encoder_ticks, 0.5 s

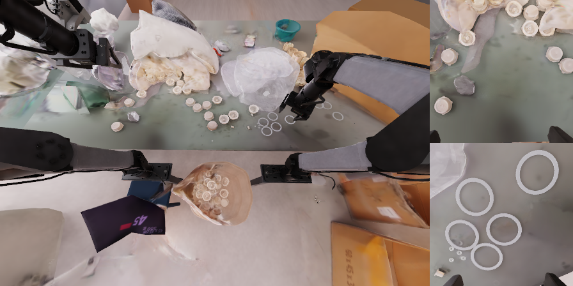R joints -4 79 58 -61 2 30, 251 -326 112, 12 -3 -99, -55 -83 -5, 69. L joints 13 76 98 -83 7 11, 276 356 320, 49 0 -87, 0 -100 0, 92. Camera -90 0 565, 39 1 -92, 2 -100 -1
2006,2951,2704,1358,2068,2389,69,2192,2910,3167,1101,2122,2172,92

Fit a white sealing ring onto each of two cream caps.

2007,3068,2635,1461,2056,2581,68,2192,2910,3167,1101,2122,2172,92
